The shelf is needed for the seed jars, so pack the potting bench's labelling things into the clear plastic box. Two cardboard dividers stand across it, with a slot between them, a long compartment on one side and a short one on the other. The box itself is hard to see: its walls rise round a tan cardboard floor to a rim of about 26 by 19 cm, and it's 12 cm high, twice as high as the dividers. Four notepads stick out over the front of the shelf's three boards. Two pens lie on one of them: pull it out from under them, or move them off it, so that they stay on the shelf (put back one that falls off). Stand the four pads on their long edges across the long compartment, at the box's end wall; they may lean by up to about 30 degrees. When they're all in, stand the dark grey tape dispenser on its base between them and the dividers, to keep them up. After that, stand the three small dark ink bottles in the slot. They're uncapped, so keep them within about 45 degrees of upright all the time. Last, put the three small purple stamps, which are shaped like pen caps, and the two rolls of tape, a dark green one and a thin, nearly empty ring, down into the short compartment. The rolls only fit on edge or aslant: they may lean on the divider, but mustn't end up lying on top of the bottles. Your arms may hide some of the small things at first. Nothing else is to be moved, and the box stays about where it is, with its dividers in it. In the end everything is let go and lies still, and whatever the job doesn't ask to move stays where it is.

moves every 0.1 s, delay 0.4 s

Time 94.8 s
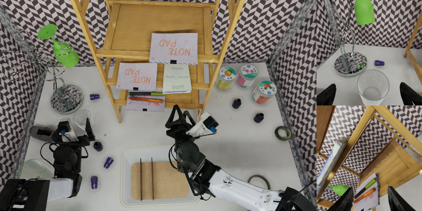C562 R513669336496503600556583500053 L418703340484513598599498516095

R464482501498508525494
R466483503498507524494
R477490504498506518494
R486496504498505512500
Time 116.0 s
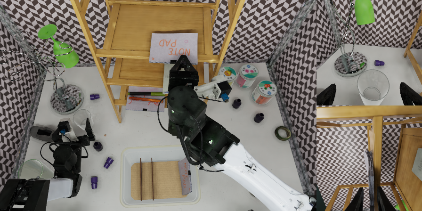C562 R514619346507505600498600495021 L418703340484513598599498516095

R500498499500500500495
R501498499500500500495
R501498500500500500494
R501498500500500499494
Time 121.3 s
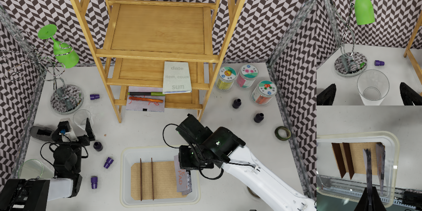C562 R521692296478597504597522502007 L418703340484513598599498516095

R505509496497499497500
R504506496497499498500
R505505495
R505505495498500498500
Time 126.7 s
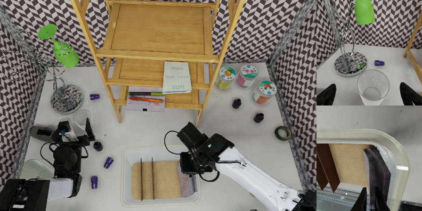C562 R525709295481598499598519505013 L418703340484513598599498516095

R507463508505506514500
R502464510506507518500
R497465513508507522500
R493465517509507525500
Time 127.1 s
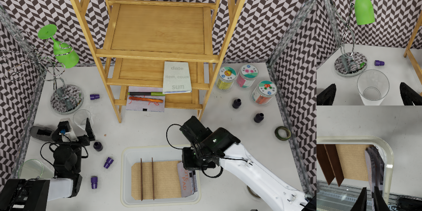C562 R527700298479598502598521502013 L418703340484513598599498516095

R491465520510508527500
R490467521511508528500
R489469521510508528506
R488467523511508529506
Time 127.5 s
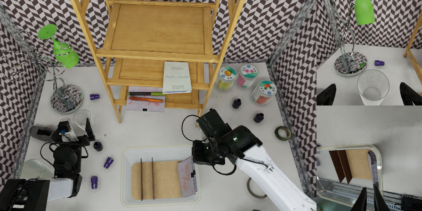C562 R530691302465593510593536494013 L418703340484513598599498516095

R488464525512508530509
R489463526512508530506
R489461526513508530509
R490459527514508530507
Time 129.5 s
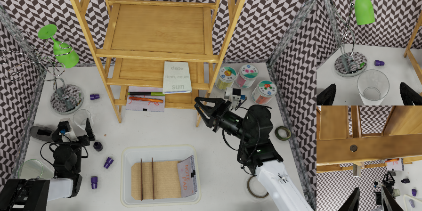C562 R528659337423509563506600492035 L418703340484513598599498516095

R497487498506500503500
R497488497506499502500
R497490497505499502500
R497490497505499502500
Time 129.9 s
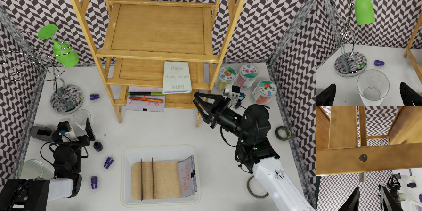C562 R527657339424505565502600494035 L418703340484513598599498516095

R497491497504499501500
R498493498503499501500
R500495499
R500497499
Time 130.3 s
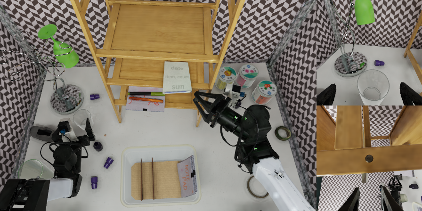C562 R527656339424503565500600496035 L418703340484513598599498516095

hold
hold
hold
hold
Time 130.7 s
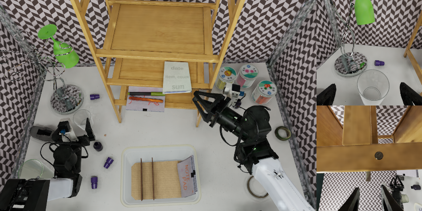C562 R526654339424500565499600499035 L418703340484513598599498516095

R495500502
R491500505
R488499509
R489499513
R491495514
R494490512503502501500
R494488510504502501500
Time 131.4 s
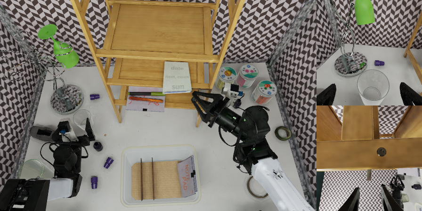C562 R524655339423501563500600498035 L418703340484513598599498516095

R494488511504502501500
R493489512503501501500
R494490511
R497490509502501500495
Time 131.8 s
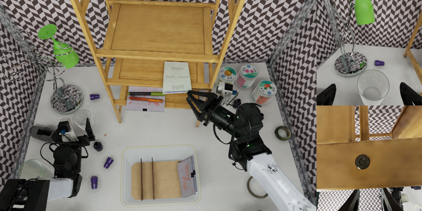C562 R522657341423502564500600497035 L418703340484513598599498516095

R498491506502501500495
R499490506502501500494
R499493505502501500494
R499493505502501500494
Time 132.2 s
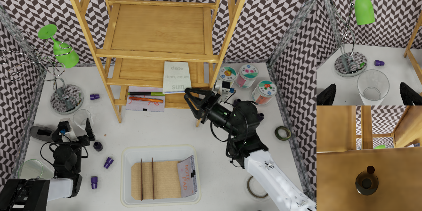C562 R520656343423502564500600497034 L418703340484513598599498516095

R499495504501501500494
R500497503501501500495
hold
hold
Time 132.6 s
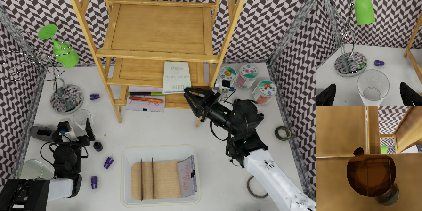C562 R520655344423500564499600499025 L418703340484513598599498516095

hold
hold
R500500500500500500495
R500500500500500500495
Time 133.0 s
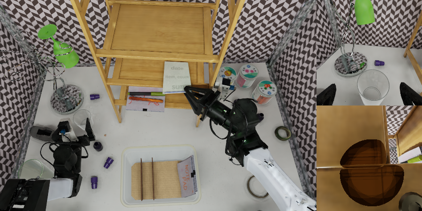C562 R520654344424500565499600499021 L418703340484513598599498516095

R500500500500500500494
R500500500500500500494
R500500500500500500495
R500500500500500500495
R500500500500500500495
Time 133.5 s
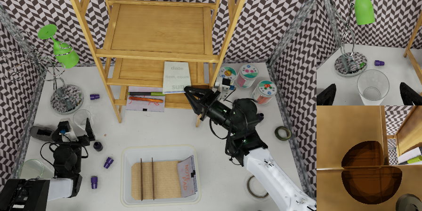C562 R520654344424500565499600499015 L418703340484513598599498516095

R500500500500500500495
R500499499501500500495
R500499499501500500495
R500499499501500500507
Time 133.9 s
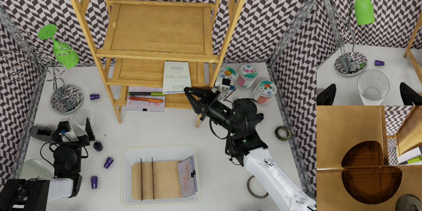C562 R520654344424500565499600499008 L418703340484513598599498516095

hold
hold
hold
hold
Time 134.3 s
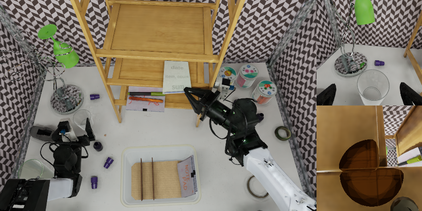C562 R520654344424500565499600499008 L418703340484513598599498516095

hold
hold
hold
hold
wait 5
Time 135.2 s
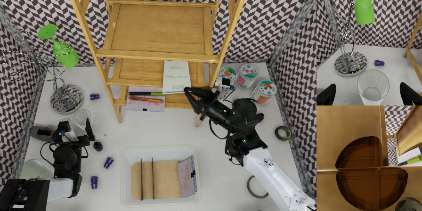C562 R519654344424500565499600500008 L418703340484513598599498516095

R499496489
R498490478
R498486465500499496500
R498484458500499493500
R500492465498499491500
R499503466496499487500
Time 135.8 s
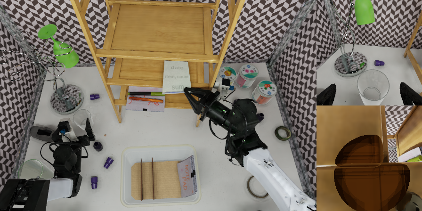C562 R519654342424500564499600500008 L418703340484513598599498516095

R499511466494500484500
R498509467495500484500
R499506463497499482500
R501507462498499479500
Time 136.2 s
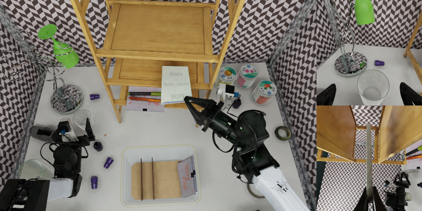C562 R518645329422499562504600506008 L418703340484513598599498516095

R502511470497500482500
R504520470496500479500
R505528470495501475500
R505523478495501480500
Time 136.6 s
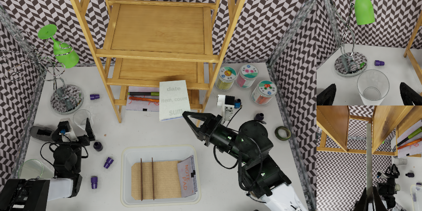C562 R516646316421512560519598505008 L418703340484513598599498516095

R507525477496500478500
R510529477496501476500
R509534472495500472500
R510536469495499471500
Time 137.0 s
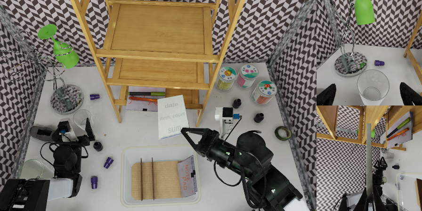C562 R515651305422528557537593505008 L418703340484513598599498516095

R514538472496500470500
R517540474496501469500
R517541476496502469500
R518541478496503468500
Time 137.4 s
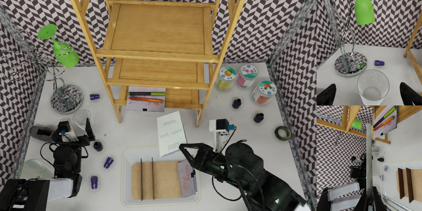C562 R515660297429546553557582505008 L418703340484513598599498516095

R518542481496503468500
R519541483497504469500
R519539489498505472500
R519534493499506476500
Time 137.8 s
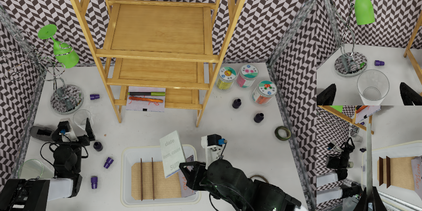C562 R515671286442566548577563508008 L418703340484513598599498516095

R518530497500507479500
R517521499500506484500
R516521500500506486500
R516520502500505488500
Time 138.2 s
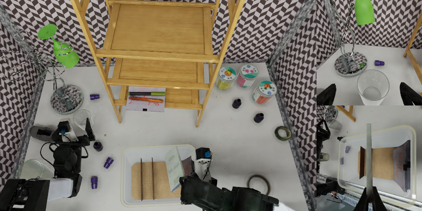C562 R517683280460579545591541509008 L418703340484513598599498516095

R516521501500505488500
R514520501500504489500
R513517501500504490500
R512516502500504490500
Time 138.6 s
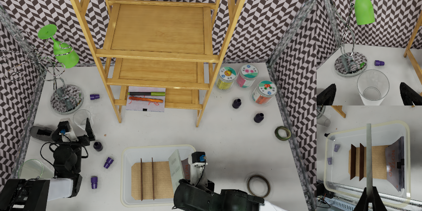C562 R517687280467582546594533508008 L418703340484513598599498516095

R511515502500504491500
R511515501500503491500
R511512501500503492500
R511509501501503493500
